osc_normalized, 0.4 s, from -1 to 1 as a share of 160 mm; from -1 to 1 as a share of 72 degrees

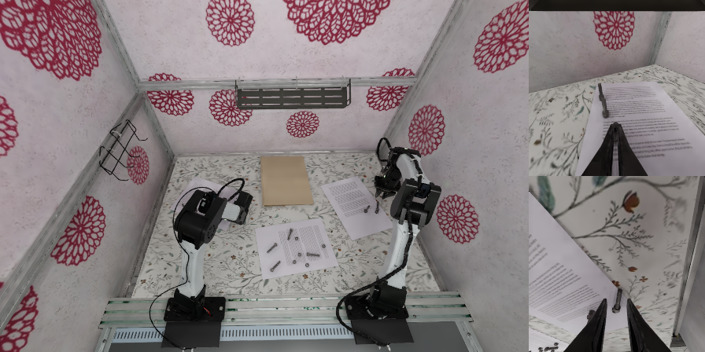R 435 -460 41, -7 3 -100, -30 -95 -1, 27. L 386 321 52, 44 87 -23, 89 -45 0, 6. Camera -125 61 880, 63 0 -77, -1 -100 -1

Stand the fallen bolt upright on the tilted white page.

[0.002, 0.001, 0.001, 0.001, -0.002, 0.002, 0.41, 0.000, 0.000, 0.000, 0.000, 0.000, 0.000, 1.00]
